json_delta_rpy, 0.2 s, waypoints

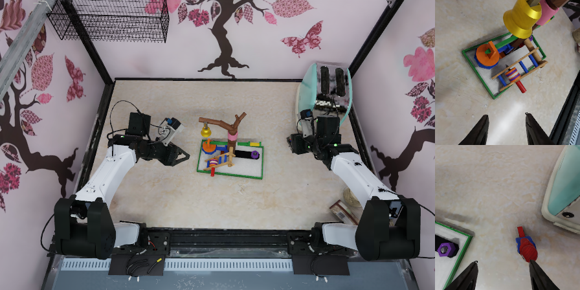R 351 -254 126, 63 22 -74, 25 -97 -7, 57. L 273 161 152, 23 -69 -68, -63 -64 43, 41. Camera -120 42 918, 49 0 -87, 0 -100 0

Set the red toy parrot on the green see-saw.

{"right": {"position": {"x": 6.3, "y": -26.5, "z": -44.1}, "rotation": {"roll": -2.2, "pitch": -2.0, "yaw": 5.5}}, "left": {"position": {"x": -7.1, "y": 23.8, "z": 9.5}, "rotation": {"roll": 8.6, "pitch": -9.6, "yaw": -3.2}}}
